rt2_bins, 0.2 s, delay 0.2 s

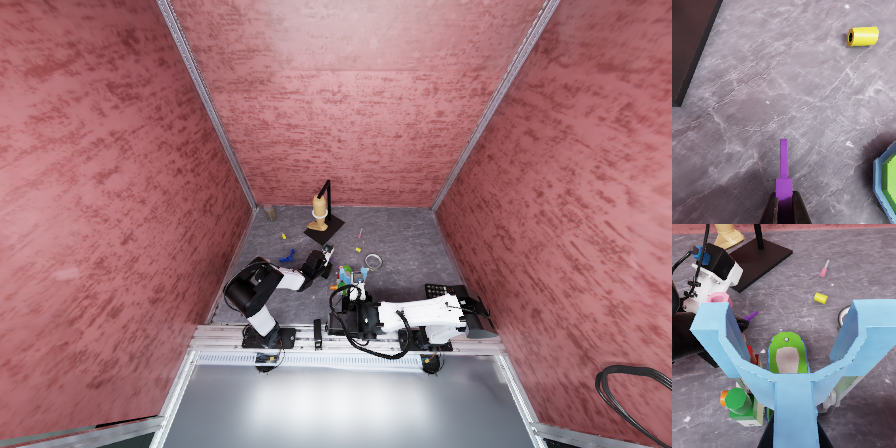R 143 -17 176, 86 7 -51, 6 -100 -3, 14. L 323 86 36, 66 -41 -63, -52 -85 0, 8. Camera -130 52 873, 64 0 -77, 1 -100 1

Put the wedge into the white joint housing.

0 128 128 128 128 128 128 255 115 133 135 127 129 102 255
